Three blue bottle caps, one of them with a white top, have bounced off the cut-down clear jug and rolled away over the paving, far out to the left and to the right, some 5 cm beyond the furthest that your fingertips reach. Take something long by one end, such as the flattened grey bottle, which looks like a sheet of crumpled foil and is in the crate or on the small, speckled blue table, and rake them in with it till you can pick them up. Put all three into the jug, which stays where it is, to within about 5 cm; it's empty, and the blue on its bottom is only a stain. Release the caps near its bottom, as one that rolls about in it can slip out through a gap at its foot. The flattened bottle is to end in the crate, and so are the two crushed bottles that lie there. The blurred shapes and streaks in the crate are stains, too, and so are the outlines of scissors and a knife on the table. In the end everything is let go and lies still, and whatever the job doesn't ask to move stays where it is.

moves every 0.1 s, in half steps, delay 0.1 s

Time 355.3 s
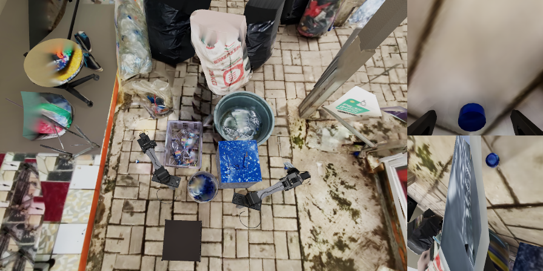C569 R695999358499572569435552444013 L378999422495599511586498550090

R465546507501498510490
R465546507501498510490
R463516512502494512490 L500500498500500500495
R462488514502490516490 L500500498500500500495
R442490493502488516490 L500500498500500500490
R425490471504488516490 L500500498500500500490
R424494467504490516490 L500500500500500500490
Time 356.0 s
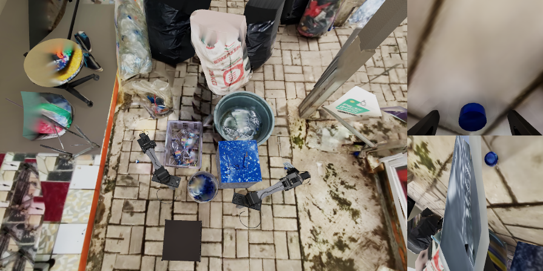C569 R694999358497573569436552443013 L378999422495599511586499550083

R427500456506492511490 L502500500500500500490
R430506450507492509490 L502500502502500498490
R437504455505492507490 L502500502502500498490
R436504453505494507490 L503500504502500498490
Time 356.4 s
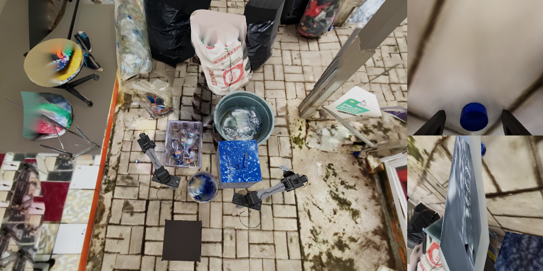C569 R683999349492572569438550440013 L378999421494599511586500550066

R430504452505494507490 L502500502502500498490
R435504459503494508490 L503500504502500498490
R433506456503496508490 L503500504502500498490
R430506452503498506490 L503500504502500498490
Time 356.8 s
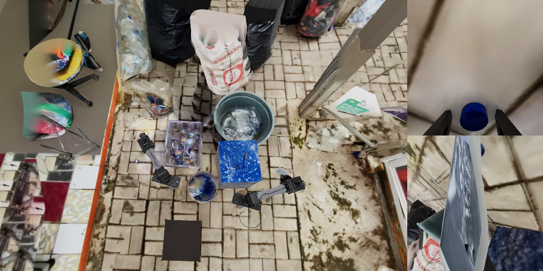C569 R676999341490572569439550439013 L378999421494599511586500550051

R435504457503498508490 L503500504502500498490
R437506455503498506490 L503500504502500498490
R432506452503498506490 L502500502502500498490
R435506459501498506490 L500500502500500500490
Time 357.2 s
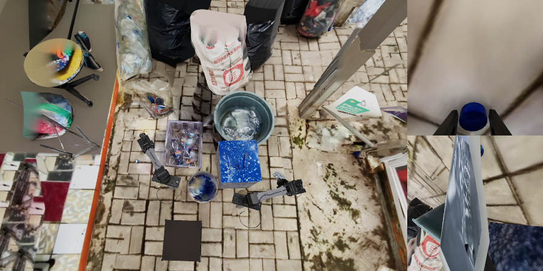C569 R668999333490571569439551439013 L378999421495599511586499550036

R439506461501498506490 L508470499500502500490
R442506462501498506490 L515442494498504500490
R435506455501498506490 L519414495496506501490
R432506452501498508490 L515388520501508504495
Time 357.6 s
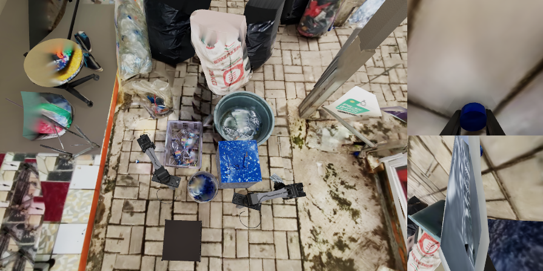C569 R660999326490571570439551439013 L382999414498600506586499550029

R434506453501498506490 L504368550510510511495
R433506456501498506490 L505362560512514512495
R447504472499496506490 L499394561512512512505
R454504479499496506490 L509408543508514511500
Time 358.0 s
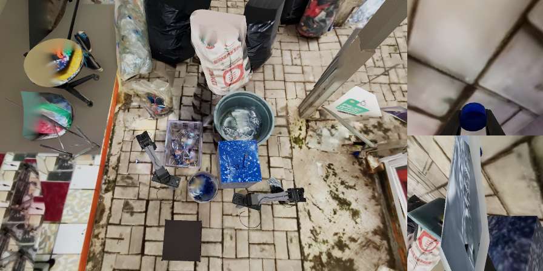C569 R654999318491570571439552441013 L387999412500600503588499547029

R459504482499496506490 L522414523503514510500
R455504481499498508490 L537404506499516508500
R461504484499498508490 L522412527504514512500
R471490494499498508490 L519410534506516513500
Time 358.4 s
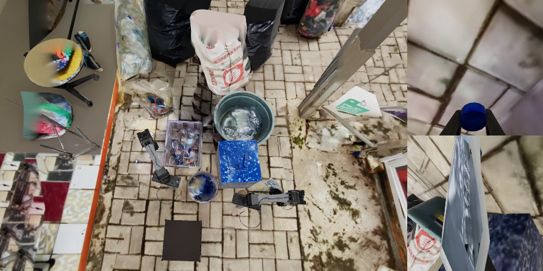C569 R650999315491570571440552440013 L394999408501600499591499542029

R478478503499498508490 L522410527506516513500
R483466509499498508490 L534406509502518514500
R487470510501498510490 L523420517504516514500
R489446524505492503490 L538414510504518514500
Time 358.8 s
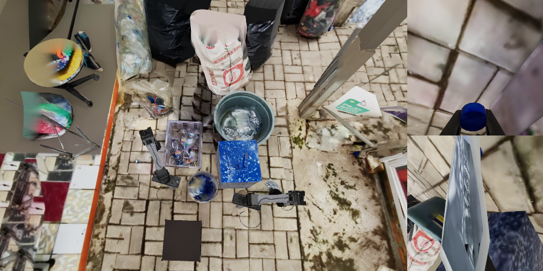C569 R649999314491572569440551438013 L402999405501600497593501536029

R487424536504484497490 L556408498502522514500
R491416548505478491490 L569410486500524512500
R492424552504474489490 L566420496504524512500
R489444548504474489490 L556434498506520511500
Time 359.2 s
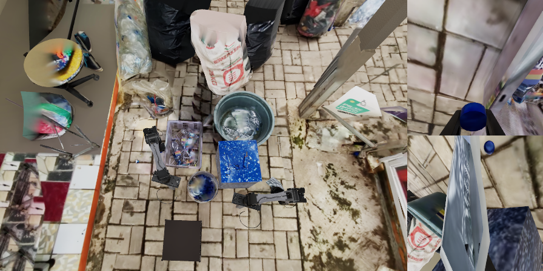C569 R651988317491573567447554434013 L413996399499600493597503524029

R479464536504480497490 L533450503506512511500
R475466538503480495490 L536454501506510511500
R478464542503476493490 L544456499508512511500
R481454549504472487490 L559452489508514511500
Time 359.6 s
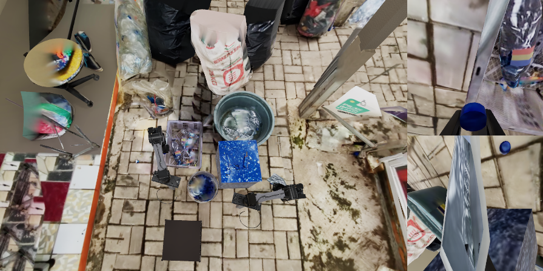C569 R652981322490574566458557429013 L422992393498600491599504515029

R488462542504478489490 L545456501508512511500
R488462540504478489490 L543460504510510511500
R484464541502476490490 L547462501509510509500
R483458549502472486490 L556462485507512509500
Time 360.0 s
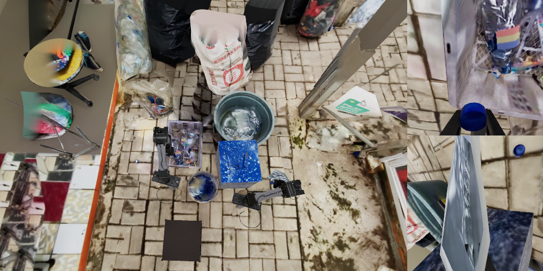C569 R653975327490575565471561426013 L432989387495599489600505506029

R482464543502476490490 L546466495509512509500
R484462541502476488490 L548468495511512506500
R482464541502476488490 L551468492511510506500
R479458548502472486490 L560468483509512507500
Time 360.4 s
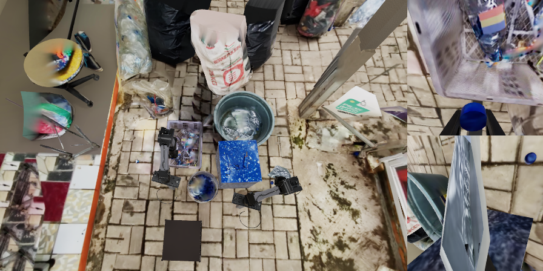C569 R654969333491577564486562423013 L440987380493599488600506497029

R482464541504476489490 L552470494511510506500
R482464539502478488490 L551472492511510504500
R482464539502476488490 L554474486510510502500
R479456550502472484490 L565472476510512502500
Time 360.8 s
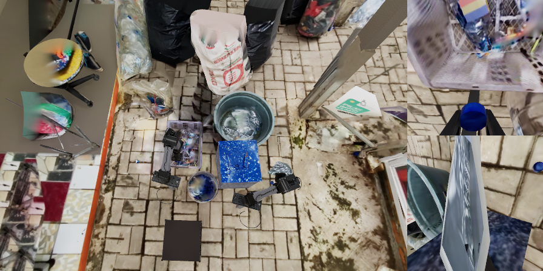C569 R654963338491578562499563422013 L449986374491599488599508488029

R482464543504476487490 L556474485510510502500
R484462543504476485490 L556476481510510500500
R486462543502476484490 L559476477510508499500
R483454551503472479490 L570476467508512497500
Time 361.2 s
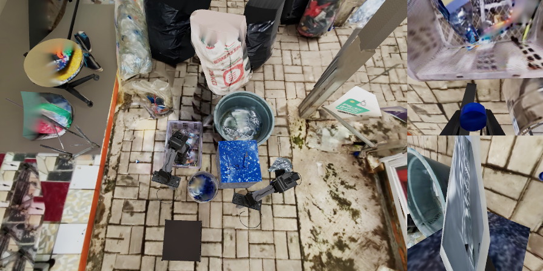C569 R653958343492578562511562423013 L456985368488599488597509479029

R487460546504476483490 L561476477508510497500
R488458544504478483490 L561478473507508495500
R490458544503476481490 L560478467507508495500
R490448554503474477490 L568478453505512495500
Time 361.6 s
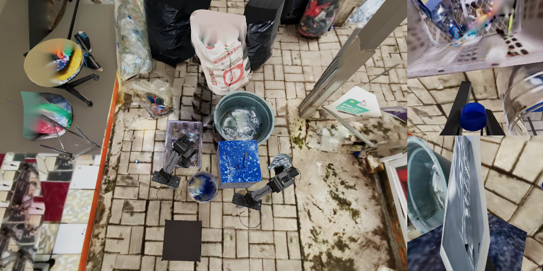C569 R651952349493580560526560424013 L465984361487599491595509470029

R495454549505476479490 L559478465505510495500
R498452551505476479490 L559478465505506493500
R498452551505476477490 L559478459505506493500
R493444558506474475490 L565480446505510493500
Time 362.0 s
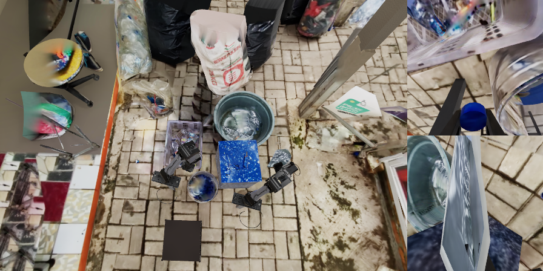C569 R649946354494581559539556427013 L473983352487599492592509461029

R494450554507476479490 L556480455505510493500
R496448553507476477490 L554482455505508493500
R496448553507476477490 L560482453505508491500
R489442558506474473490 L568482443504512489500
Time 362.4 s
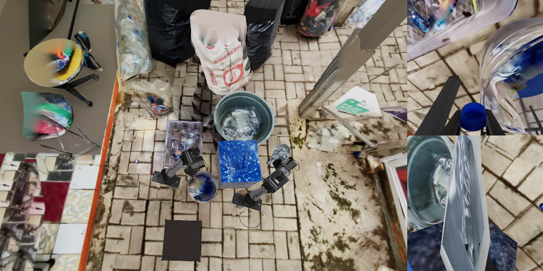C569 R648941359497581559551552431013 L478983344487599493588508453029

R494448552507478479490 L564484456504510489500
R494446554507476477490 L562488454504508489500
R492444554506476475490 L559492447504508487500
R485438561506472473490 L561498432504512487500
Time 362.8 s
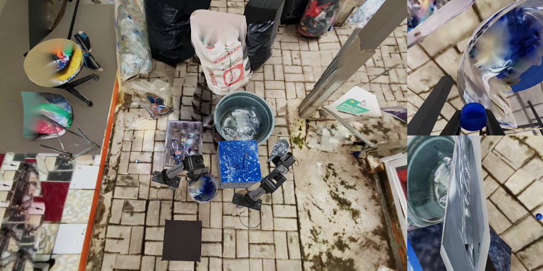C569 R647935364499581559562547437013 L485983335489599495584506445029

R488444554507476477490 L550498444504510489500
R490444554509476476490 L548506444504510487500
R486446553506476475490 L540516441504510489500
R478440558506474473490 L540522429504512487500
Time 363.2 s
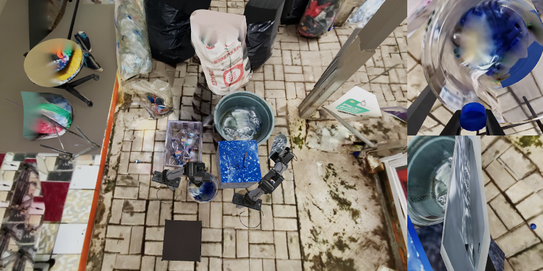C569 R644928370502581559574539445013 L491984324494600497578502437029

R484444555509478476490 L536516442504510489500
R481436560510474472490 L532506471504502489500
R475430564509470468490 L525498492503496491500
R475436562510472470490 L519496503503496493500
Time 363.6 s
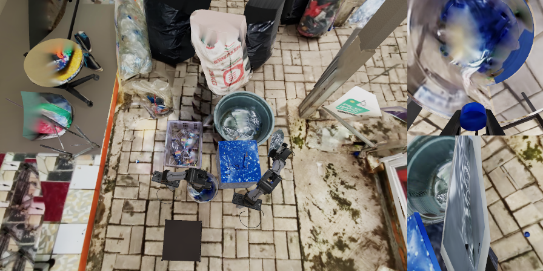C569 R641923375504581559583530453013 L494987315497600497573500431029

R468428568509468468490 L515496504503496495500
R463428566509468466490 L515496504504496497500
R469436559510472470490 L513496504
R459436563509470468490 L513496504
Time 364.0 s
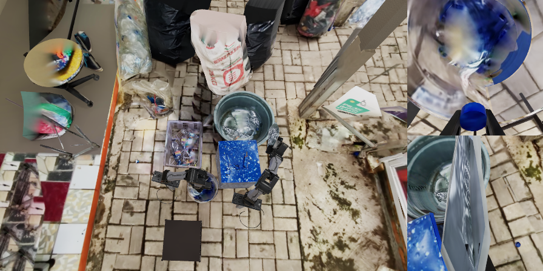C569 R635916383506579561592519467013 L494987315498600497573499432029

R455436563509468466490 L513496504
R458440559510472470490 L511496504
R451438562511470468490 L511496504
R446438561511468466490 L511496504
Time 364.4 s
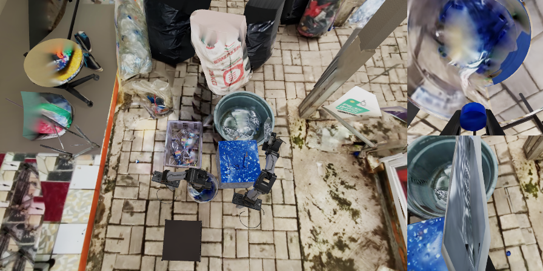C569 R628911389507578562598506480013 L495987315498600497573499432029

R452444558510472470490 L511496504
R442446559512468470490 L511496504
R438448560511468468490 L511496504
R442452555512472472490 L505498505
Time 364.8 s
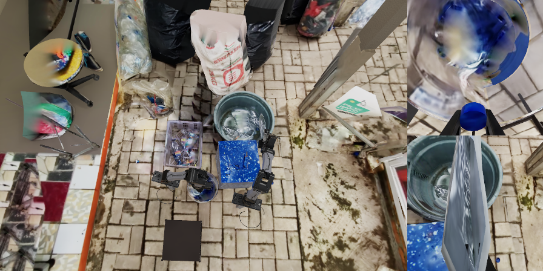C569 R619908394509578562600493495013 L496987314499600497574499433029

R434452559512470470490 L501498506
R432456559514470470490 L497498507
R436458558512472472490 L497498507
R428464559514470472490 L497498507
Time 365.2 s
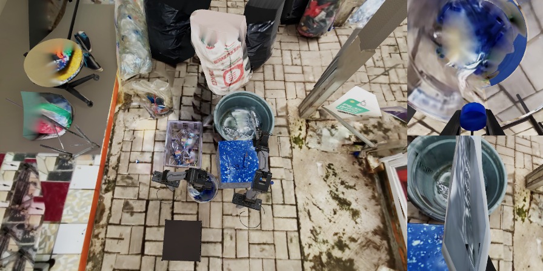C569 R609906398509577563597480510013 L496987314500600497574498433029

R427468564514470470490 L497498507
R430476559512472472490 L499498506
R424482562512470472490 L499498504
R423490564512470472490 L497498505
